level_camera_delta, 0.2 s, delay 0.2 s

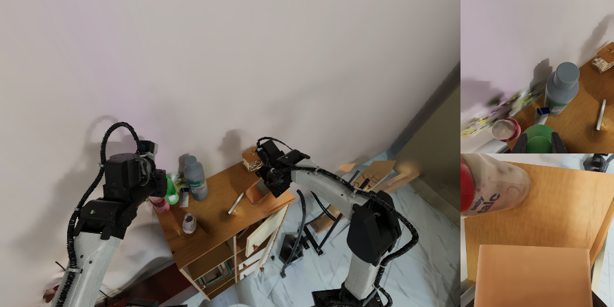R 126 731 447, -7 94 34, 61 31 -73, 70. L -226 540 370, 9 59 81, 99 0 -12, 19. Camera 866, -2 78 63, 100 3 0

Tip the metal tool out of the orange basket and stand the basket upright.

R513498493468498533458 L500500500500500500481
